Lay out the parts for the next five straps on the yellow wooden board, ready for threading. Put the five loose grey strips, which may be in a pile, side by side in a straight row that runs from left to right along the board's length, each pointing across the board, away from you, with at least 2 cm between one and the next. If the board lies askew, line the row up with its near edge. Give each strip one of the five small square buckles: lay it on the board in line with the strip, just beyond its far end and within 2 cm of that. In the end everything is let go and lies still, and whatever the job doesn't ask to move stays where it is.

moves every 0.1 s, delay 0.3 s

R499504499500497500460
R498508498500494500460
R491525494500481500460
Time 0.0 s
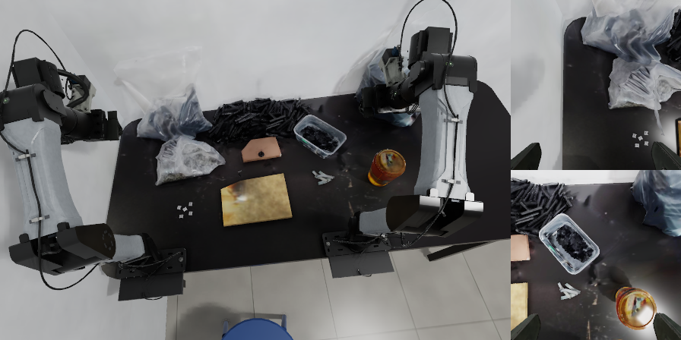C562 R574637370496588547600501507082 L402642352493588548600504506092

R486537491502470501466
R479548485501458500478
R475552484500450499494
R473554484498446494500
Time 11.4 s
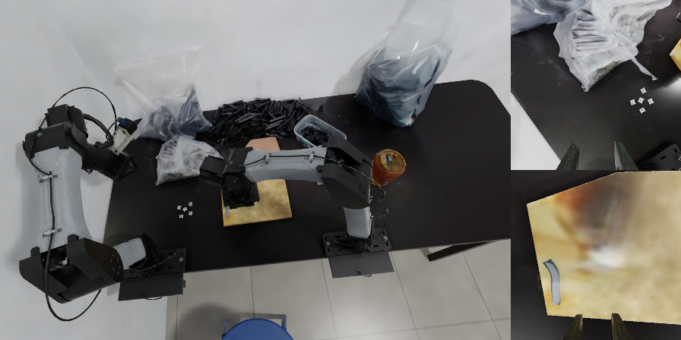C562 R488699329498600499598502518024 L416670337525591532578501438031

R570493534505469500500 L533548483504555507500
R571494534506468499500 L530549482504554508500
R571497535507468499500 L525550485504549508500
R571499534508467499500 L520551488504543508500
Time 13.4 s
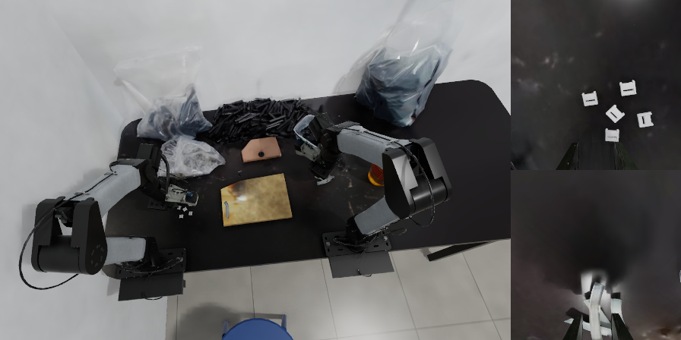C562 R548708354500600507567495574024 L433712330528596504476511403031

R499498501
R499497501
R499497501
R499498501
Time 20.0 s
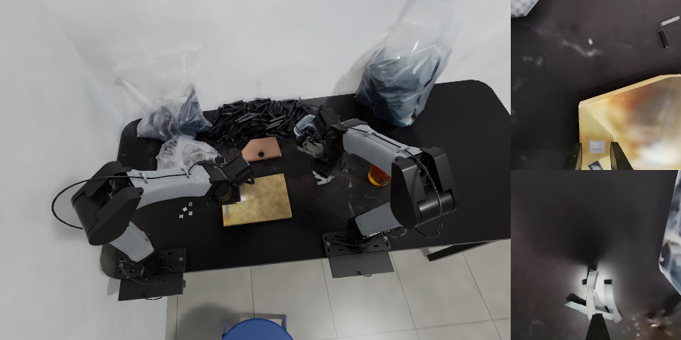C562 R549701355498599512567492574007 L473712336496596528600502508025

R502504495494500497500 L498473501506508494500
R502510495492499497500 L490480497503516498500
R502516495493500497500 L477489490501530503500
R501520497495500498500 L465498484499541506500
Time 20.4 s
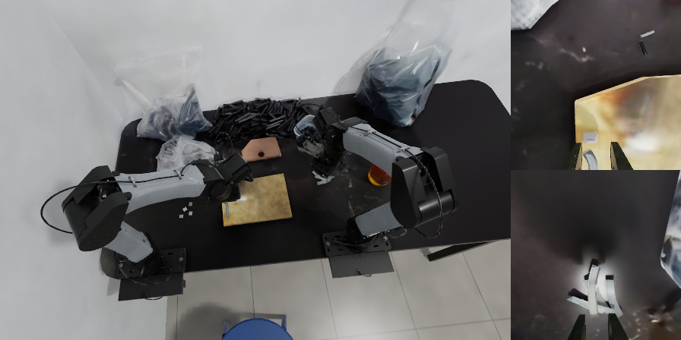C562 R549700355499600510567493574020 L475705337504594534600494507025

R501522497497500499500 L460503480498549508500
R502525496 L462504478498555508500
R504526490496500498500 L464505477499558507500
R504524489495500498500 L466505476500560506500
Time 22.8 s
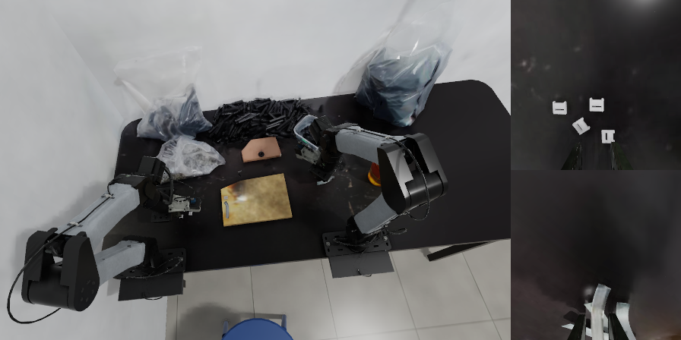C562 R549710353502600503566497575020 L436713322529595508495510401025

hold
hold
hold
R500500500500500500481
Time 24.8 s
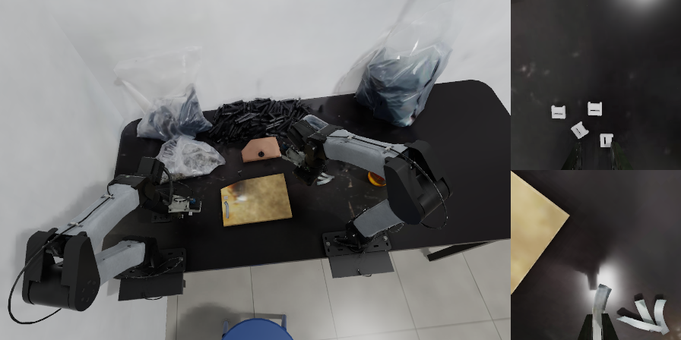C562 R529703346500600507572495569008 L436713321531595508495510401025

R428494470498536503493
R428495469498536503493
R431498469497534503493
R434501469496533504493
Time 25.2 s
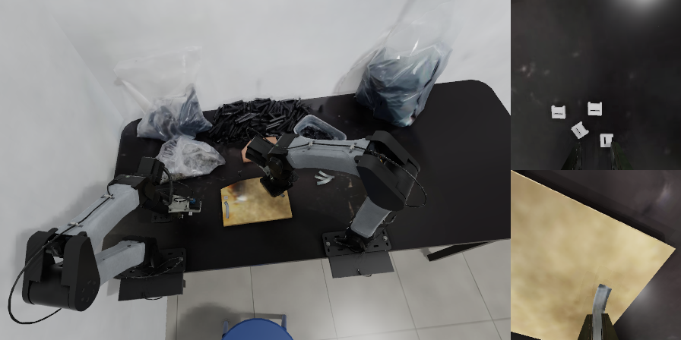C562 R505703336502600503587496548008 L436713321531595508495510401025

R452503477497526503493
R468503484497520502493
R484502492498513502493
R490501496499508502493
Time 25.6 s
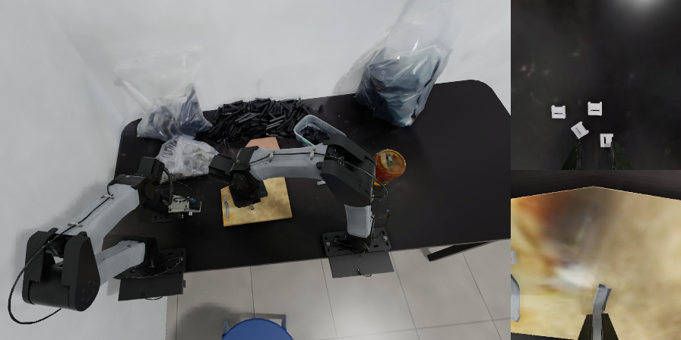C562 R484705328501600501597499523008 L436713321531595508495510401025

R494499497499505501493
R494499497499503501493
R494499497
R494498497
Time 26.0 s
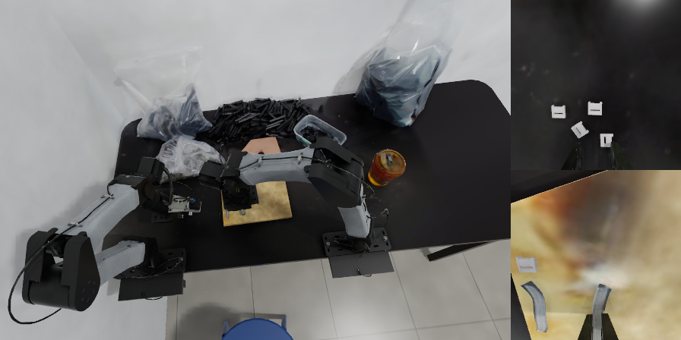C562 R482706327501600499599499513008 L436713321531595508495510401025

R494498498
R494498498
R494498498
R495497499
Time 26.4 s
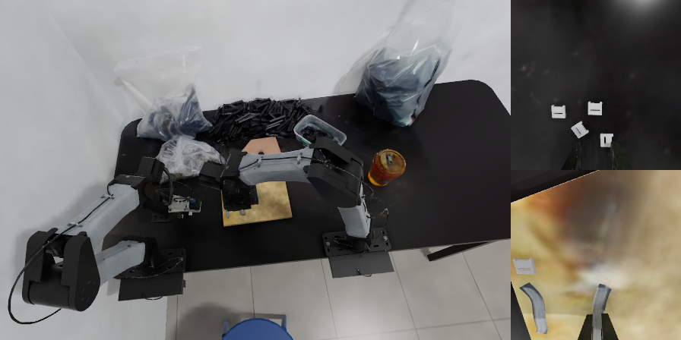C562 R482707327501600499599499512008 L436713321531595508495510401025

R496497500
R498498500
hold
hold
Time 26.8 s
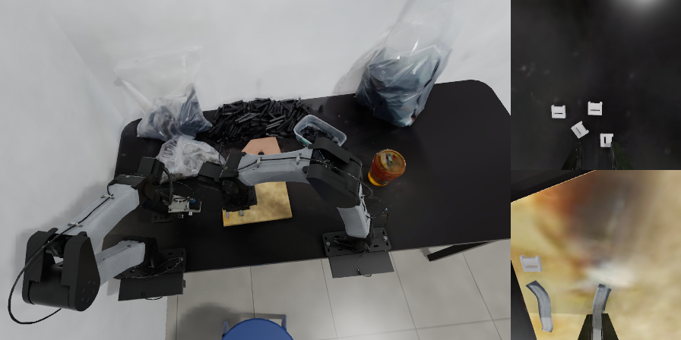C562 R481706326500600499599500512008 L436713321531595508495510401025

hold
R501503500 L499504496497500502500
R502505500500500499493 L497509492493500503500
R503507500500500498493 L496513490491500504500
R503508500500500497493 L497514488490500504500
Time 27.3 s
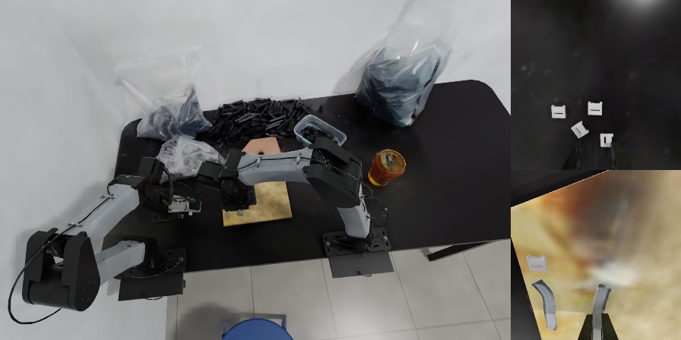C562 R480706326500600499599500512008 L436713321530595507495510401025

R502506500500500498518 L498509492493500503475
R502504500500500499518 L498506494495500502475
R501502500500500499513 L498506495496501503492
R501502500 L498506495497501503491
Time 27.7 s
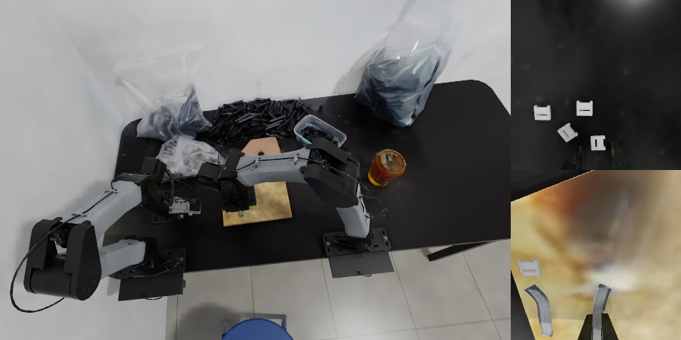C562 R481708326502600498599498512018 L435715319528596501496502400010

L498506495497501502491
R501502500 L498506495497501502491
R499493501501500502500 L500499500502501501491
R497483501502500505500 L502492504507501499491
R496473502502500508500 L504482509511501497491
R495464503503500511500 L506472514515501495491
R508463508503508510500 L514470512510493496491
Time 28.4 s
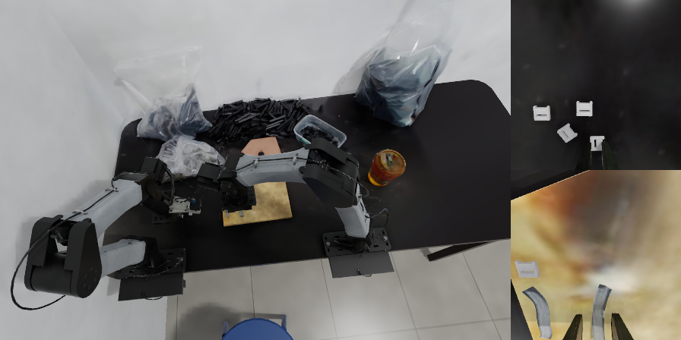C562 R481708326502600498599498512025 L435714320528596504496505400010

R522469512502515507500 L521470512505485497491
R548481520501528503496 L532476515500471498491
R565489529500539501495 L538482519497458498491
R574491534500547502500 L541488521496447498491
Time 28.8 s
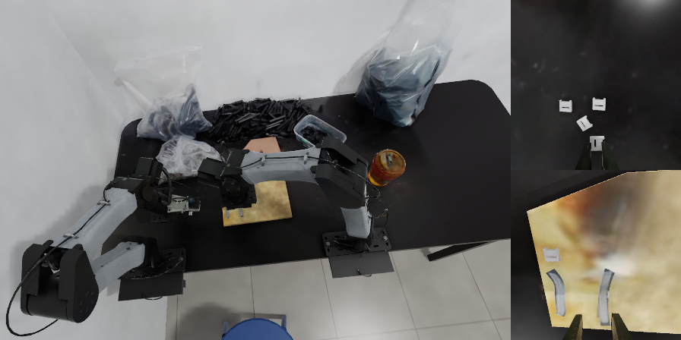C562 R484699327495600500600505504024 L440708322530594514501514401010

R574491534501549503500 L541490522495441498491
R575493533501550503500 L541491523496438497491
R575494533501550502500 L542491525498437496491
R575498532501549502500 L543490525499437495491
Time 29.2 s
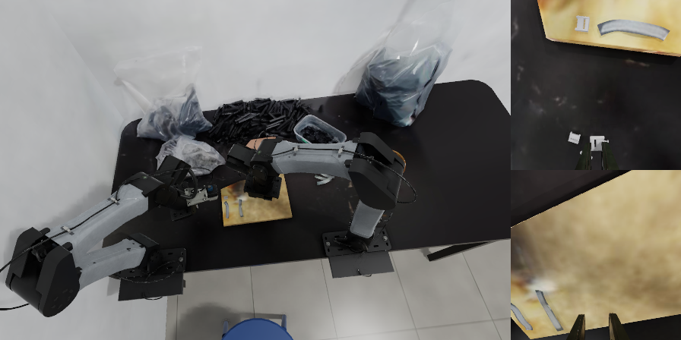C562 R505698337495600500593504465021 L452707325524595518534510406010

R576501531501548502500 L545490525500437495491
R572508526501544502500 L546491524502438494491
R566513523502540502500 L546494522502439494491
R545517513501527501500 L540498519503445494491
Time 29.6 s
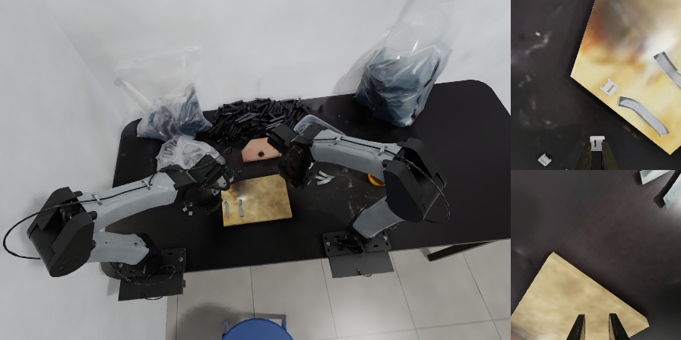C562 R534698350495600503555506417021 L469707331511597524583505445010

R528519505501516500500 L537500518504451494492
R514519499500508500500 L524501513504465496491
R511520495498504499500 L516502509504477497491
R509516493497503498500 L509501506504487499491
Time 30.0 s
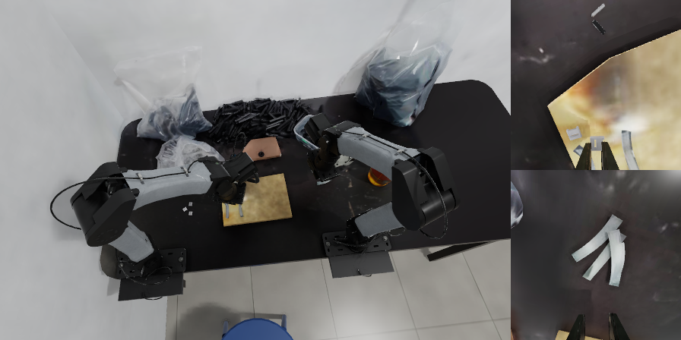C562 R548703356494600507529508405021 L482709336501597526600501493010

R507511493498502499500 L508499505504494499491
R506506495 L509497506504497499491
R506505496 L508495505504499499491
R506504496 L507496505504500500491
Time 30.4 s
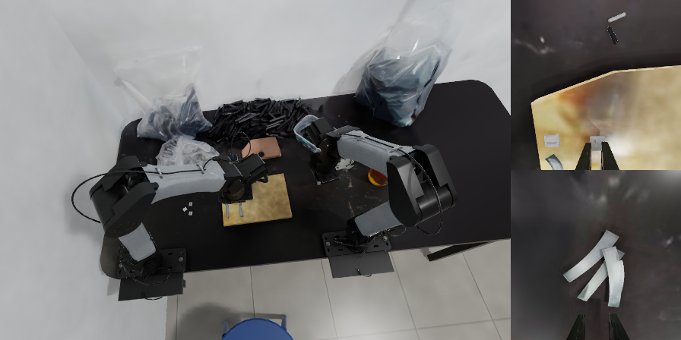C562 R549706356495600505527507404021 L483711336498597526600501507010

R506504496 L507495505504501500491
R504502496 L507495504503501500491
R502500499 L507495504503501500491
L506496504503501500491
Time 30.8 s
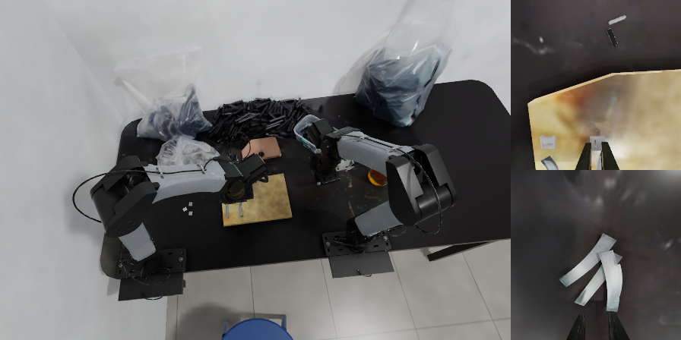C562 R550708355496600504526505404021 L484711337498596527600500509010

R500498501 L504497503
R500498500 L502498502
L502499501
hold
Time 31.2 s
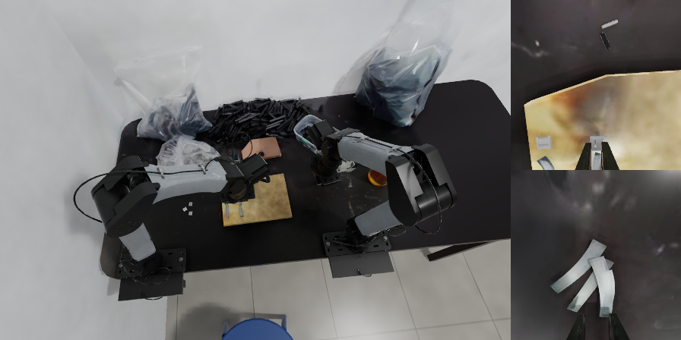C562 R551708354496600504526505404021 L485710338498596529600500508010

hold
hold
hold
R501501499499500499500
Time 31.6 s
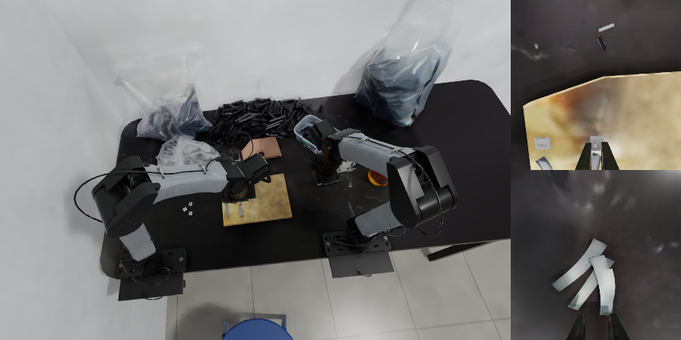C562 R551708354496600504526505404021 L485710338498596529600499508010

R501502498
R503505496497500498500
R504509494495500497500
R504509494495500497500
R504510494495500497500
R503507495496500498500
R503506496497500498500
R502505497497500498500
R502505497497500498500
R502505497497500498500
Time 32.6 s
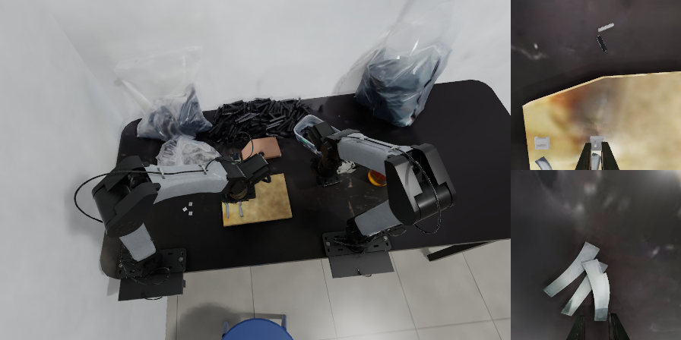C562 R551709353497600502526503403021 L485710338498596529600499508010

R502503498
R501501499
hold
hold
hold
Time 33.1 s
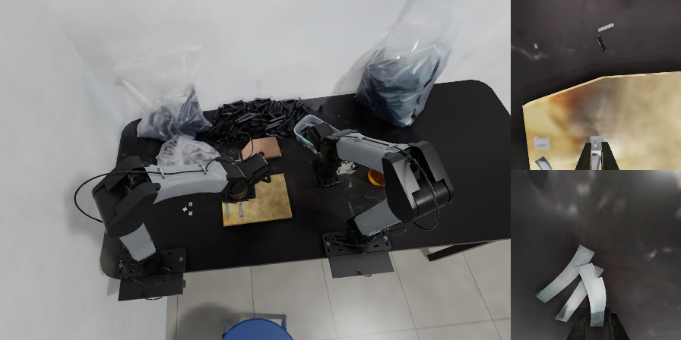C562 R552710353497600500526501403021 L485710338498596529600499508010

hold
L499502500499500501491
L499505499
L498507499498500502491
L498508498498500502492
R500500501500500500480 L498506498498500502516
R500500501500500500480 L499503499499500501516
